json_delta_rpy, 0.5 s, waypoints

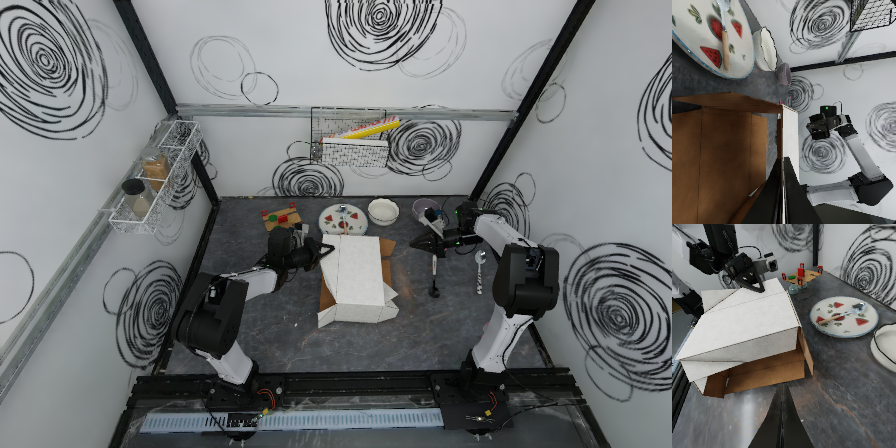R 373 -189 171, 11 90 -43, 95 -23 -23, 0. L 366 75 156, 45 -85 -27, 0 -31 95, 3. Camera -138 82 884, 64 -3 -77, -2 -100 2

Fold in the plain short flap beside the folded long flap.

{"right": {"position": {"x": 60.0, "y": -0.1, "z": -37.6}, "rotation": {"roll": -2.6, "pitch": -10.6, "yaw": -1.4}}, "left": {"position": {"x": 0.5, "y": 0.9, "z": -0.1}, "rotation": {"roll": 0.0, "pitch": 0.0, "yaw": 0.1}, "grip": 0.00}}
